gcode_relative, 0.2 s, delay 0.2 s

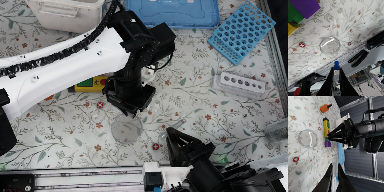R 99 -121 170, 82 45 -36, 43 -7 90, 12. L 163 -35 125, -32 -10 -94, -49 -83 26, 12. Camera -1 3 694, 34 -12 -93, -4 -99 11

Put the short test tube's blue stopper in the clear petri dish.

T1 G91 G1 X-0.3 Y0.1 Z0.3 A0.0 B0.0 C0.0 S0.0
T2 G91 G1 X-3.0 Y0.3 Z-18.1 A1.8 B-1.7 C-0.1 S0.0
